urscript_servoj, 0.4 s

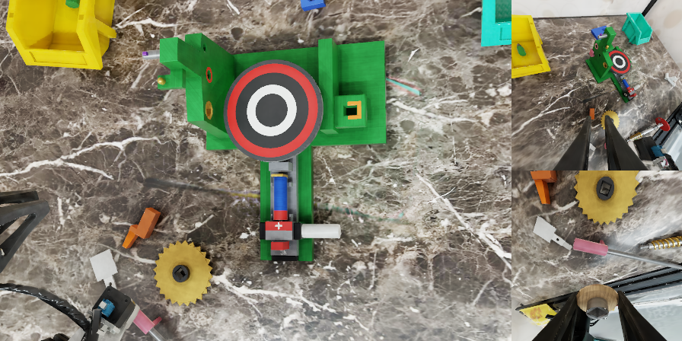R joints 77 148 151 -87 0 104, 110 191 85, 2 9 -100, -44 -89 -9, 51. L joints -2 68 58 -46 30 12, 296 216 200, 50 -50 -71, -47 -84 28, 19. Camera 299 -189 692, 7 32 -95, 3 -95 -32
servoj([1.3503, 2.5787, 2.6267, -1.5225, 0.0012, 1.8190]) # right
rq_move(115) # right
servoj([-0.0336, 1.1872, 1.0201, -0.8000, 0.5300, 0.2078]) # left
rq_move(202) # left

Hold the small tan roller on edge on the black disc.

servoj([1.2905, 2.3658, 2.3686, -1.5232, -0.0326, 1.8055]) # right
rq_move(225) # right
rq_move(203) # left
